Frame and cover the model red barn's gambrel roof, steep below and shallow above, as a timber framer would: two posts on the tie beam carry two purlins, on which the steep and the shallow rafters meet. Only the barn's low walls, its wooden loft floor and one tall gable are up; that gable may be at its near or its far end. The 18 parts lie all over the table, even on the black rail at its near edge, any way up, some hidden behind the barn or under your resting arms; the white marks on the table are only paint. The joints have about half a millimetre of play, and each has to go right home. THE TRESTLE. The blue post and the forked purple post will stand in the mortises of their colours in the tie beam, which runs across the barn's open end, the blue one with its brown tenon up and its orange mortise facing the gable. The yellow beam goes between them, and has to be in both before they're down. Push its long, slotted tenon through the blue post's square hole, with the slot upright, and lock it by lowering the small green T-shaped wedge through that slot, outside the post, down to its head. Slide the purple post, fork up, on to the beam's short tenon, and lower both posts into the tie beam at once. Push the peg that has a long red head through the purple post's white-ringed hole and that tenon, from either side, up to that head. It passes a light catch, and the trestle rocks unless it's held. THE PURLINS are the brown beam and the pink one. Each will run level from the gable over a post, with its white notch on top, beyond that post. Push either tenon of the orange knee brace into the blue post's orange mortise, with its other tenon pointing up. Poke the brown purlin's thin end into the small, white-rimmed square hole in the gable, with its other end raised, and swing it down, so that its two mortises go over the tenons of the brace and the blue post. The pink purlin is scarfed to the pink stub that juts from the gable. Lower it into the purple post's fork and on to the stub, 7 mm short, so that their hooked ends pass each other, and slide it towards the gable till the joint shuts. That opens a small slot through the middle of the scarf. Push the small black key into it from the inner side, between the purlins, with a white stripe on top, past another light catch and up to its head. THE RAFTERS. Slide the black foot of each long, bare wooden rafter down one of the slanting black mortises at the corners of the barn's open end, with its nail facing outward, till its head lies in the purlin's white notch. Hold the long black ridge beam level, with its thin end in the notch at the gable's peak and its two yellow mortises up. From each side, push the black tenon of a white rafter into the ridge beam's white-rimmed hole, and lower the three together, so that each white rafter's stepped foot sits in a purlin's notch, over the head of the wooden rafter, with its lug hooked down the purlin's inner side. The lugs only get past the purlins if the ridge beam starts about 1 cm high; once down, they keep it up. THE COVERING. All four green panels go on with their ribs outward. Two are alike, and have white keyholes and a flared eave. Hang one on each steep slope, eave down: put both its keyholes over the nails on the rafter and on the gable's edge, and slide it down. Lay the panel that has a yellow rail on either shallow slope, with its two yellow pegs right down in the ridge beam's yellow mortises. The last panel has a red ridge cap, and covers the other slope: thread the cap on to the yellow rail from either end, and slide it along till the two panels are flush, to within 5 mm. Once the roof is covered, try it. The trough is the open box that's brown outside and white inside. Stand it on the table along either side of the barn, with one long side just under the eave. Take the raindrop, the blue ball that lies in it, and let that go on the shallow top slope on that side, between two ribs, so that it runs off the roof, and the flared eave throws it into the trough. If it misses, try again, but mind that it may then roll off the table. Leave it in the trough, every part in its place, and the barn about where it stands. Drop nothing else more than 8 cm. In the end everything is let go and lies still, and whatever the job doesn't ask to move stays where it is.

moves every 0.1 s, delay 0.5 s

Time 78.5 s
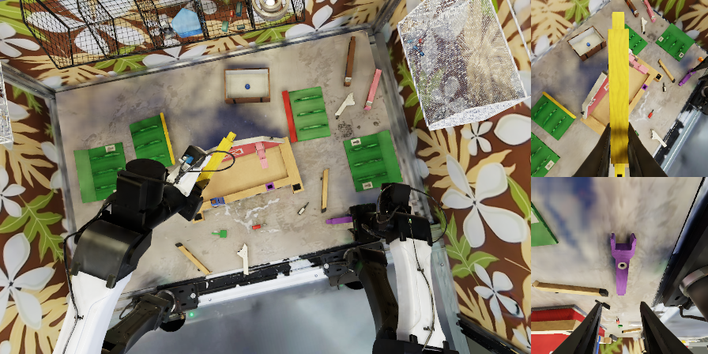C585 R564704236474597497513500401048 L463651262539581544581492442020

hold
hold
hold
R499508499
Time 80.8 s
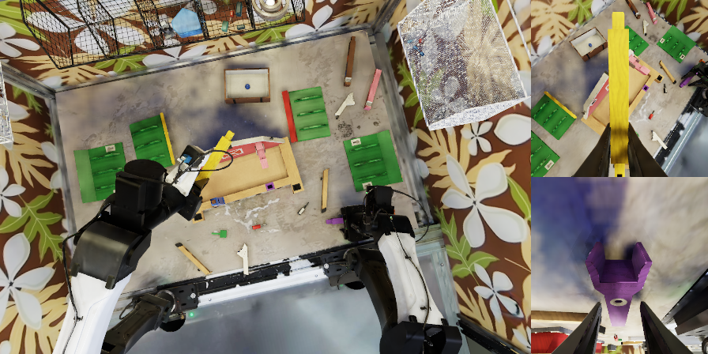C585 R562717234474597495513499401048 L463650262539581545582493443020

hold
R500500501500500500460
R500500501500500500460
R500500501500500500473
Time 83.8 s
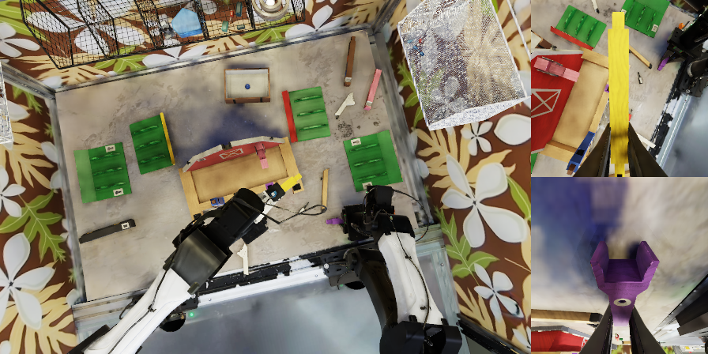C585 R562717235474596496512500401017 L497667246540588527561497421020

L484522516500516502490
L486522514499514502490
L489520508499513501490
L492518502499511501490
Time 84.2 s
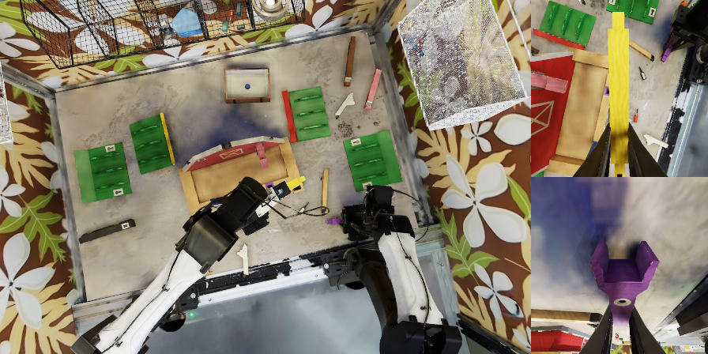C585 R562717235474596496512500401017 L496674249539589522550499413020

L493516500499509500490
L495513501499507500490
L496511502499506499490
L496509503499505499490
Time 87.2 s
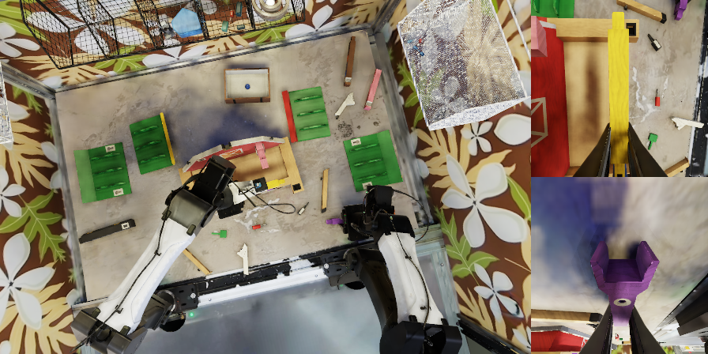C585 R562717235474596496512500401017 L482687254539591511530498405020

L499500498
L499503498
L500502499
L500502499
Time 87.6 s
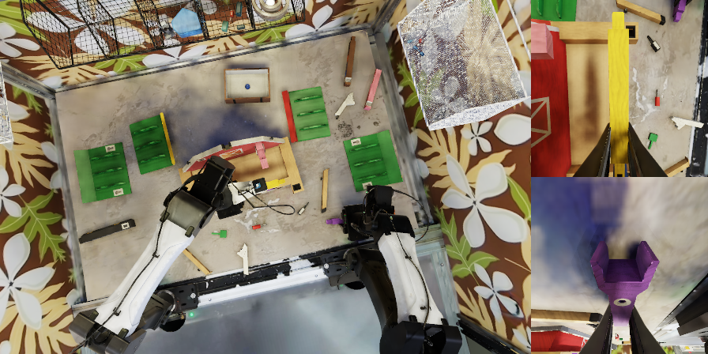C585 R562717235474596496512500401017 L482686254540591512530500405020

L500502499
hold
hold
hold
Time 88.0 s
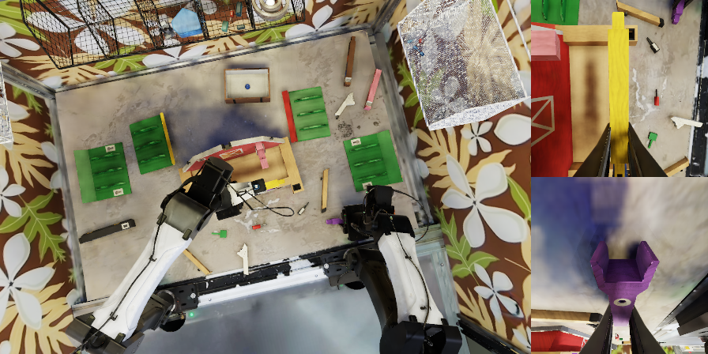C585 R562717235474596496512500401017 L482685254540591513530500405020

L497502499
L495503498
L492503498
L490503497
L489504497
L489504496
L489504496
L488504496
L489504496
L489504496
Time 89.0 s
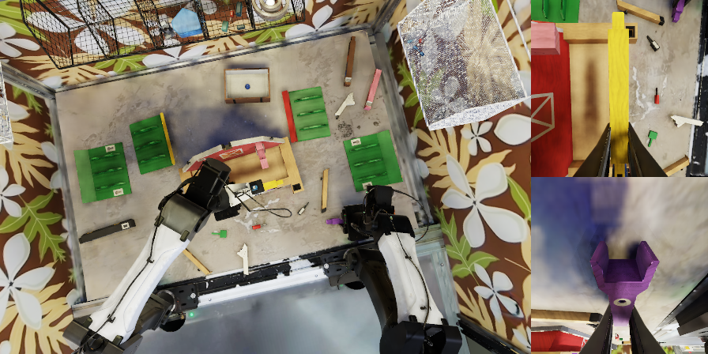C585 R562717235474596496512500401017 L480684254540591513530501405020

L489504496
L489504496
L489504495
L489504495
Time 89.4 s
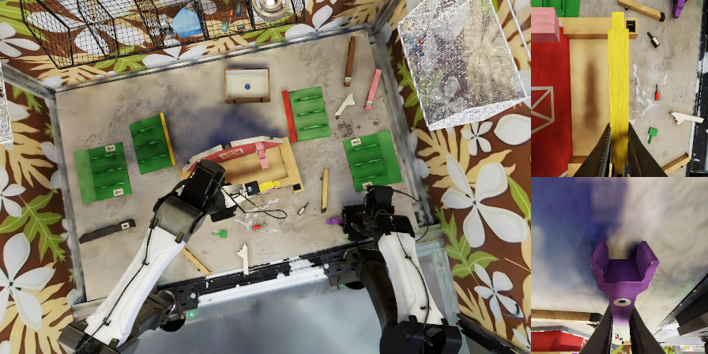C585 R562717235474596496512500401017 L478685253540591514530501405020

L489505495498500502490
L489506495497499503490
L491506496497500503490
L492506496497500502490
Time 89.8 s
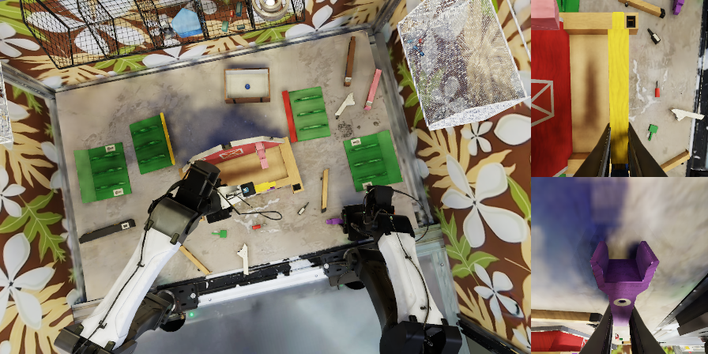C585 R562717235474596496512500401017 L475685252540591514530501405020

L493506496497500502490
L493506496497499502490
L493506496498499502490
L493505496498499502490
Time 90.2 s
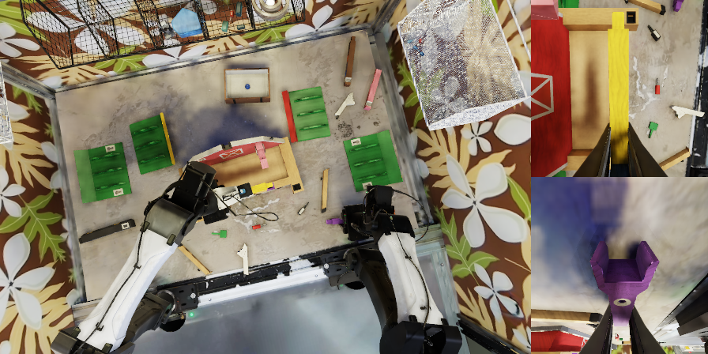C585 R562717235474596496512500401017 L474685252540591514530501405020

L493505496498499502490
L494505497498499503490
L500500500500500500490
hold
hold
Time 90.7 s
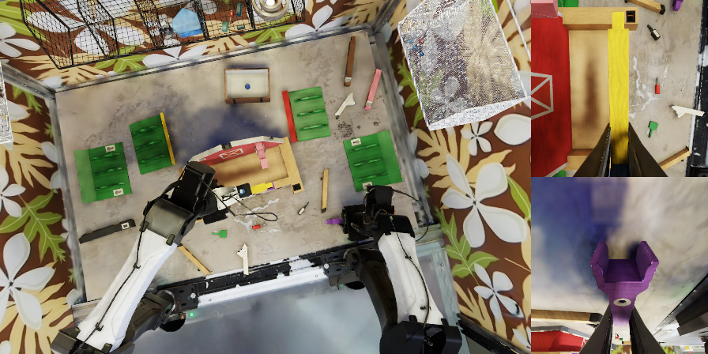C585 R562717235474596496512500401017 L473685252540591514530501405020

hold
L501501500499500501490
L503501500499500502490
L504501500498500503490
L504500500498500504490
L503498501498500504490
L502496502499500502490
L502495502
L502493501
L501492501500500499490
L500490501501500498490
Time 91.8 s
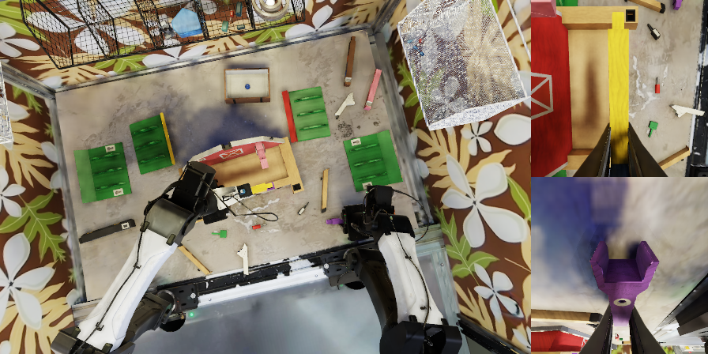C585 R562717235474596496512500401017 L473685252539591513530501405020

L500489500501500497490
L499487500502500496490
L499488500502500497490
L499488500502500498490
L499488500
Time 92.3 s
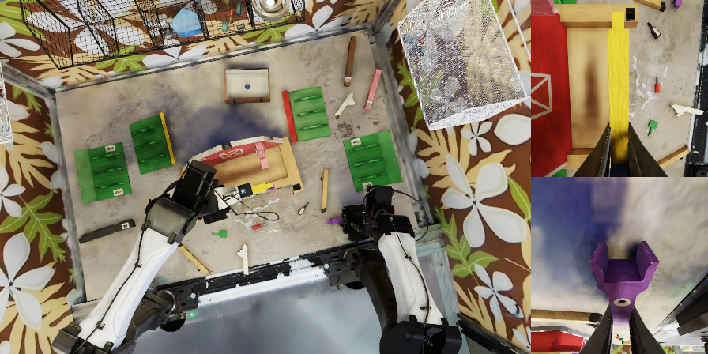C585 R562717235474596496512500401017 L473685251539591512530500405020

L499489501
L499488501
L499488501
L499489501
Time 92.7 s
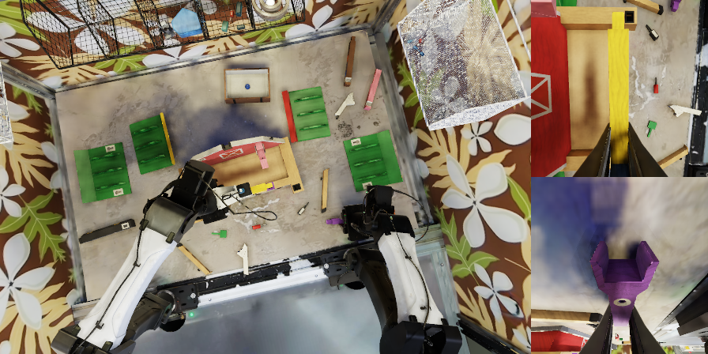C585 R562717235474596496512500401017 L473685251541591512530499405020

L500489501
L502489502503499498490
L503489502503499498490
L504489503503500498490
L504491503503499498490
L505496504
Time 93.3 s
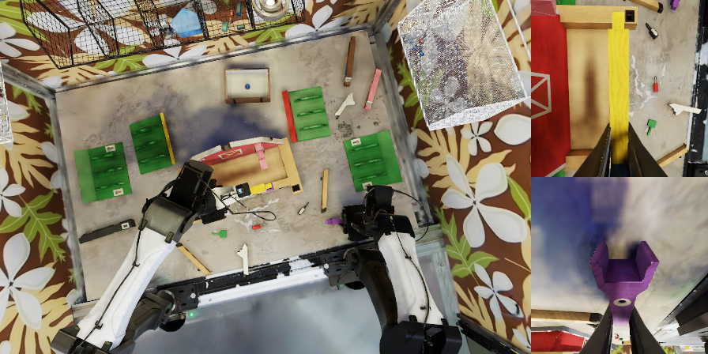C585 R562717235474596496512500401017 L473685251540591511530498405020

L505506504
L505512504
L505512504
L504511504
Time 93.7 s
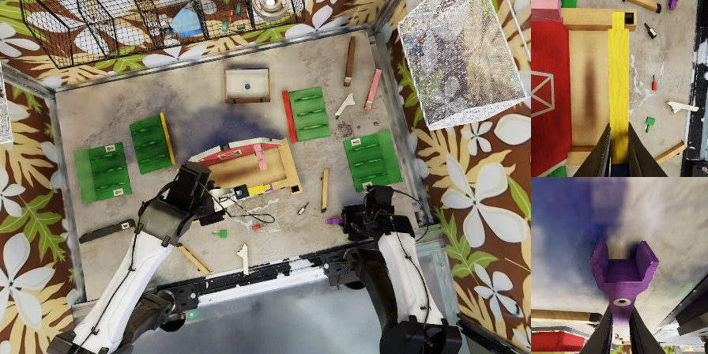C585 R562717235474596496512500401017 L472682250540591513530500405020

L503508503
L502505501
L501502500
hold
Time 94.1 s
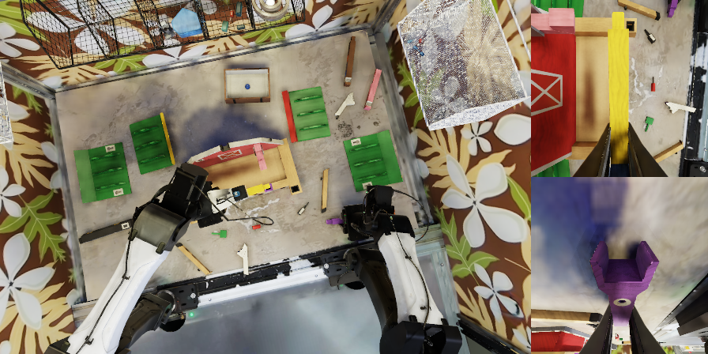C585 R562717235474596496512500401017 L472680250541590515531501405020

hold
hold
L501502500
hold
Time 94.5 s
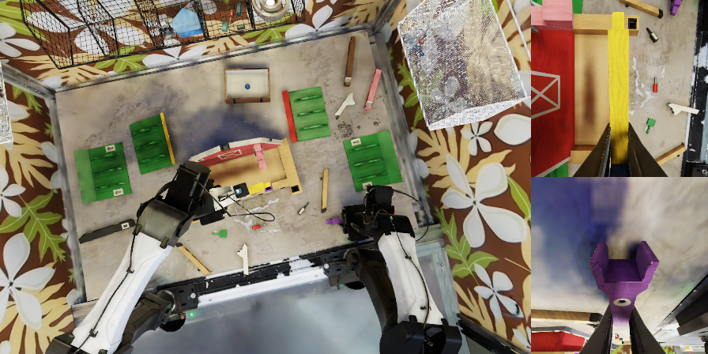C585 R562717235474596496512500401017 L472682251541590514531500405020

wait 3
R500495500
R500490500
R500483501
R500478502
R497476503503497498490
R494476502505495496490
R490476505509490493490
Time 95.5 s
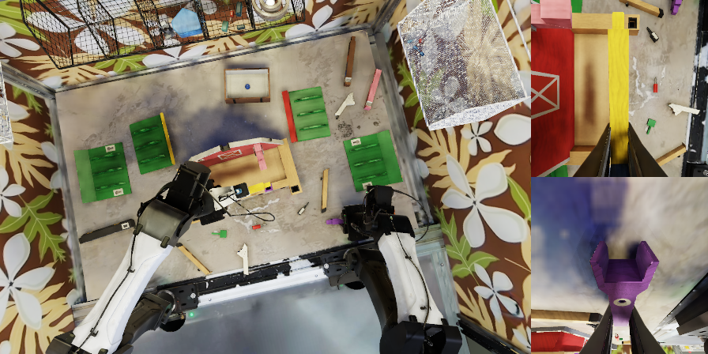C585 R561717235474596496512499401017 L472682251541590514531500405020

R489475508512488490490
R489475511514488488490
R491474514516488487490
R492475516517489486490
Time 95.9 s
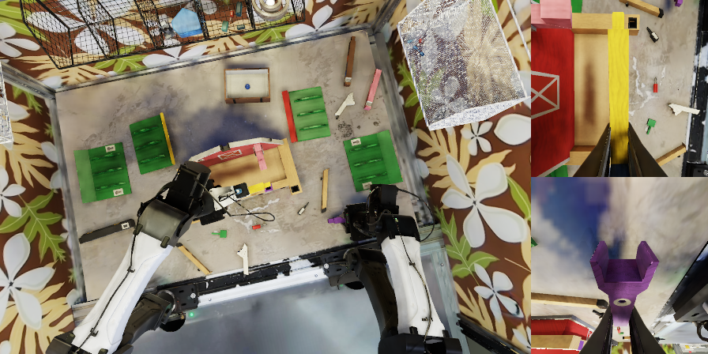C585 R561710236474597499514502401017 L472682251541590514531500405020

R493474518518490486490
R493474520519490486490
R493473521520490486490
R493473522521489486490
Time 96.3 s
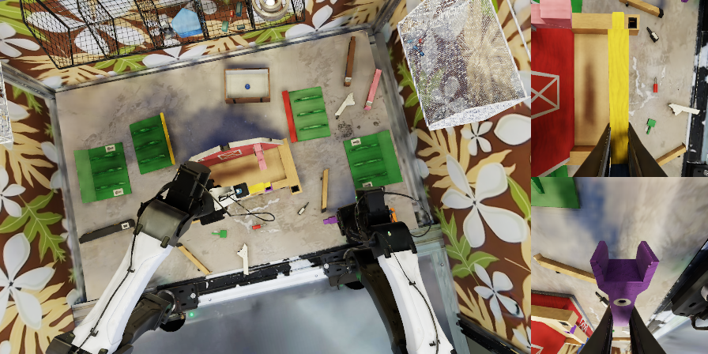C585 R555703238480598507531513406017 L472682251541590514531500405020

R493473523522489486490
R493473523523488487490
R491472524523488487490
R490471525524488488490
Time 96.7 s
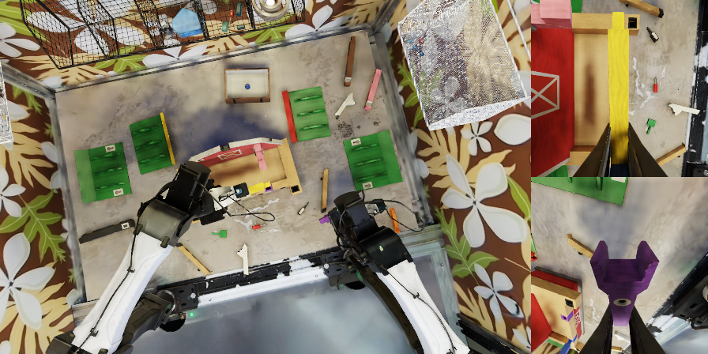C585 R551695241489597520548522415017 L472682251541590514531500405020

R488470526524487488490
R488470526525486488490
R487470526525485488490
R486469525525485488490
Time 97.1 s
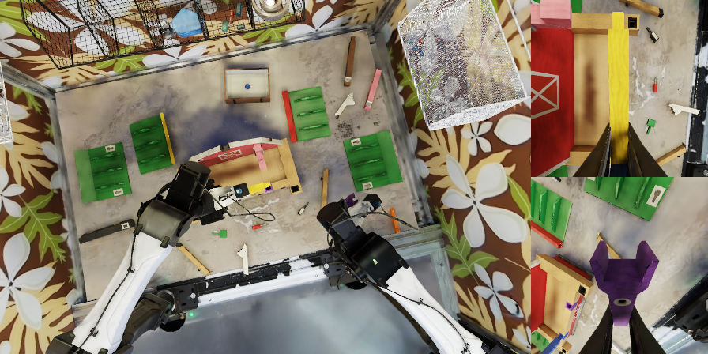C585 R547689244496593535564530429017 L472682251541590514531500405020

R485469525525484489490
R484468524526484489490
R483469523526484489490
R484471521526484489490
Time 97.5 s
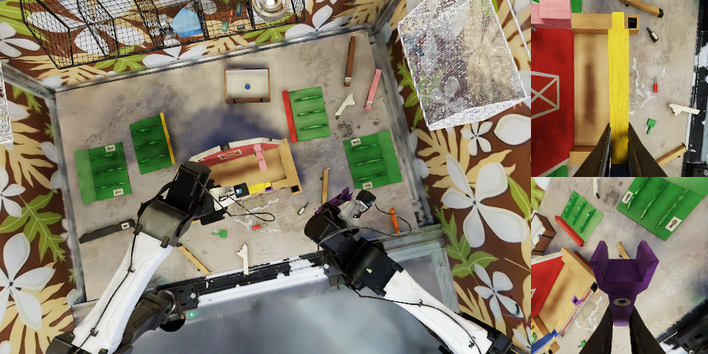C585 R543683248500586551578532446017 L472682251541590514531500405020

R485473520525484489490
R486476519525484489490
R485477518525484489490
R484477516525484489490
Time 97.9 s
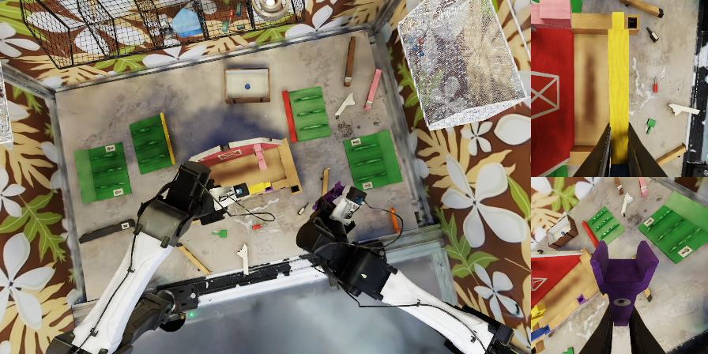C585 R539677252499575566589530467017 L472682251541590514531500405020

R483476515525484489490
R483476515525484490490
R484476515525484491490
R484476514525484491490
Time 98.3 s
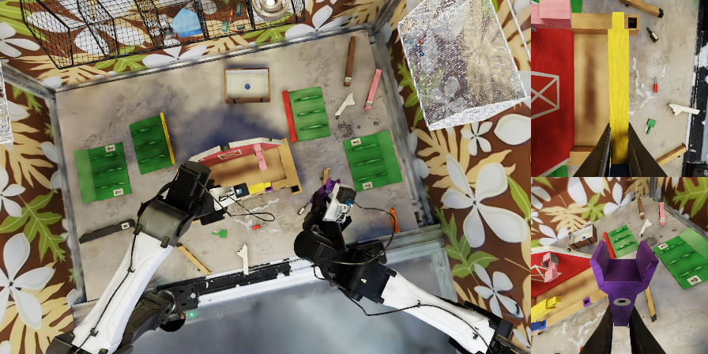C585 R535672256494562578596524489017 L472682251541590514531500405020

R483475513525484492490
R473479516521486494490
R463482518518488497490
R457494516513491501490
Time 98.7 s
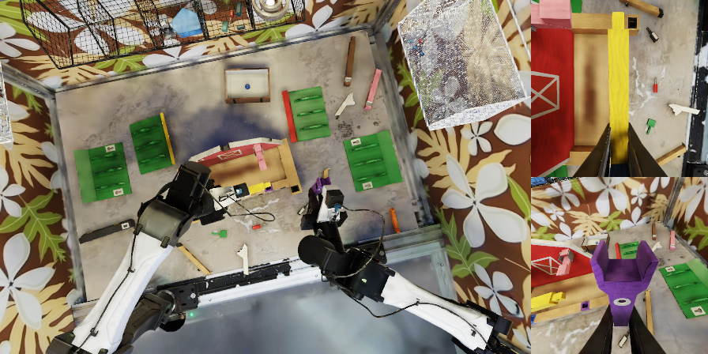C585 R531671259485548586599511510017 L472682251541590514531500405020

R459508512510494504490
R468509507508496507490
R475503503508498511490
R480495502508499513490
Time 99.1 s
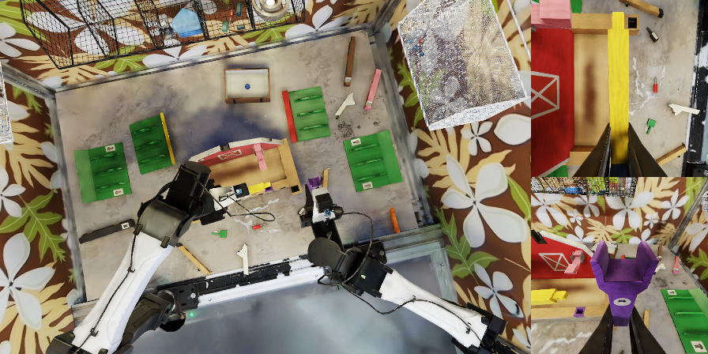C585 R527669262477535591597496526017 L472682251541590514531500405020

R484496502507500512490
R489497502506501510490
R491497501506501509490
R493496500506501509490
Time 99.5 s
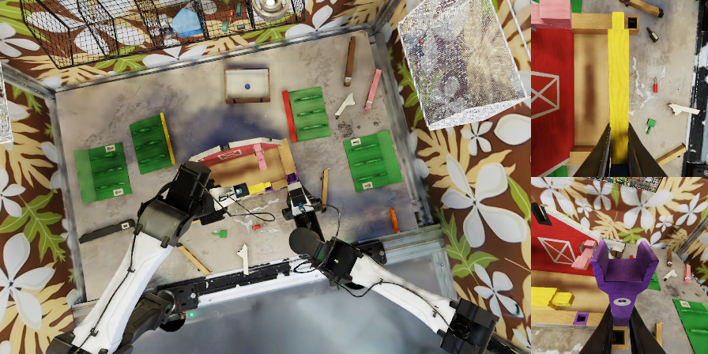C585 R517678265474534590594487532017 L472682251541590514531500405020

R494496500505501509490
R494495500505501508490
R494495500505501508490
R495495500504501508490
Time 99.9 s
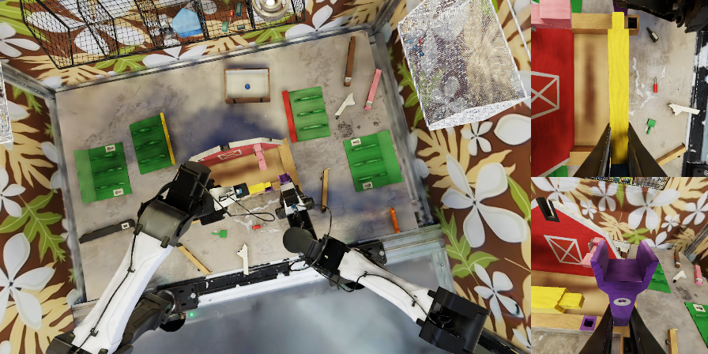C585 R513682265472532591594489533017 L472682251541590514531500405020

R496496499504502507490
R496494499504502507490
R496495499504501507490
R498494500504501507490
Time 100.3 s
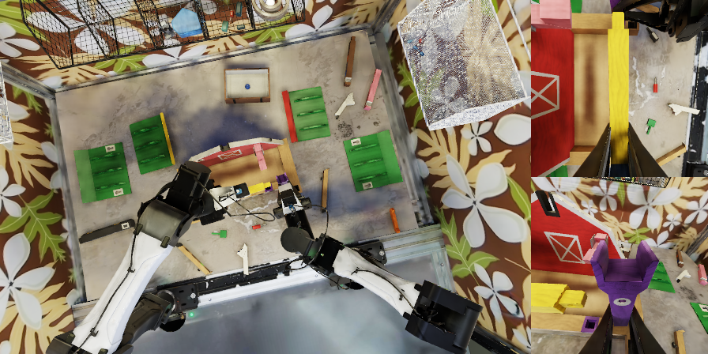C585 R511684265471531591594490533017 L472682251541590514531500405020

R498494499504501507490
R498494499503501507490
R497495499503501507490
R497495499503501507490
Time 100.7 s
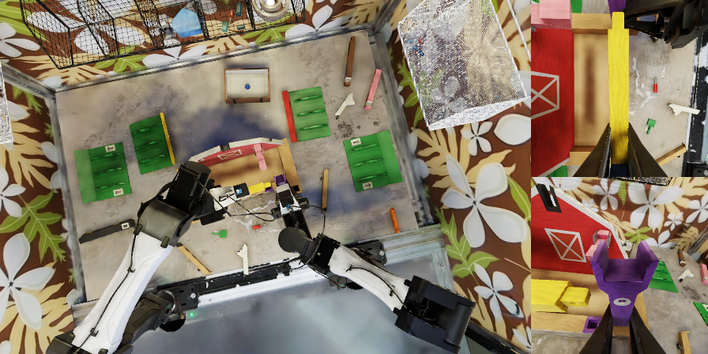C585 R510686265471530591594490533017 L472682251541590514531500405020

R497496499503501506490
R498495499503501506490
R499493499503502507490
R499492499503502507490
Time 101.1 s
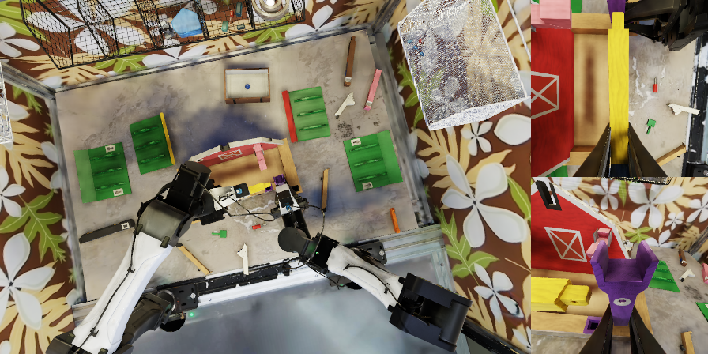C585 R510687265471530591594490533017 L472682251541590514531500405020

R500492498503501506490
R499492499503501506490
R499492499503501506490
R499492499503501506490
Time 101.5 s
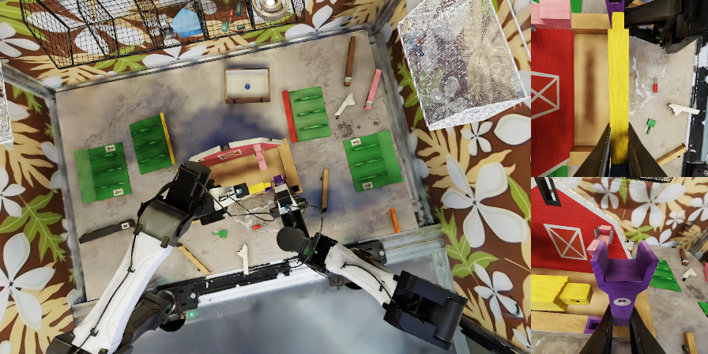C585 R509688265471530591594490533017 L472682251541590514531500405020

R499493500503501505490
R500496500502501503490
R500498500
hold
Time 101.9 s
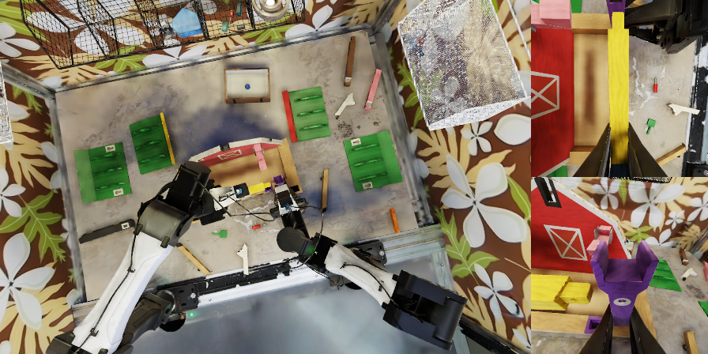C585 R509688265471529591594491532017 L472682251541590514531500405020

hold
hold
hold
R499503500
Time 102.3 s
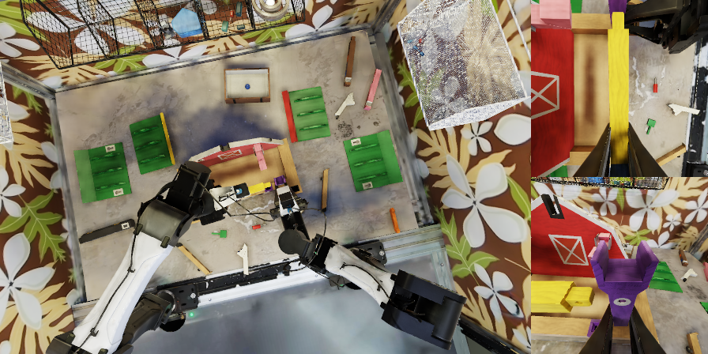C585 R509686265471525592595495531017 L472682251541590514531500405020

R499505500
R498505500
R498504499
R498502499
R498501500
R499502500
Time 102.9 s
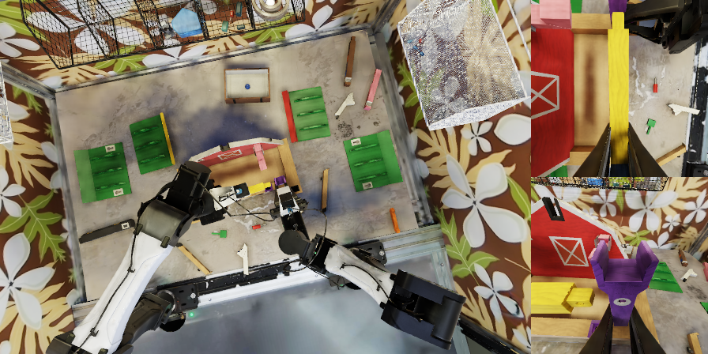C585 R509686265471525592595495531017 L472682251541590514531500405020

R499502500
R499502500
R499501500
R498500500
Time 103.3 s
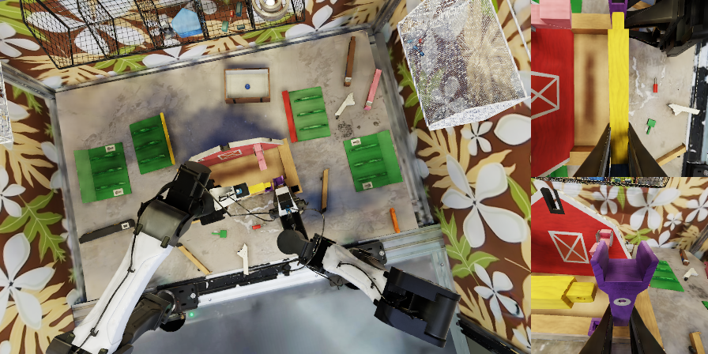C585 R508688264471526592595494531017 L472682251541590514531500405020

R498500500
R498499500
R498499500
R497498500
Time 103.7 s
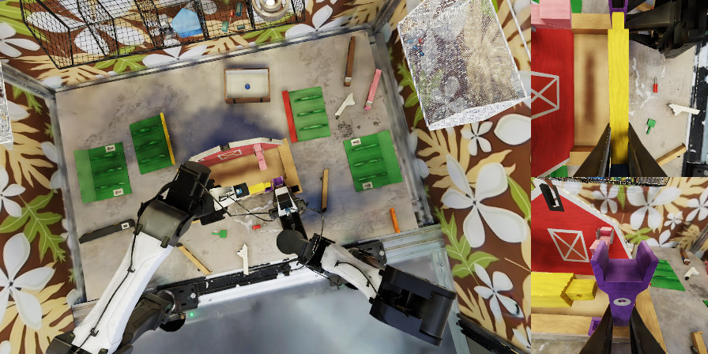C585 R508689264471525592595494531017 L472682251541590514531500405020

R497498500
R497498501
R496498501
R496498501
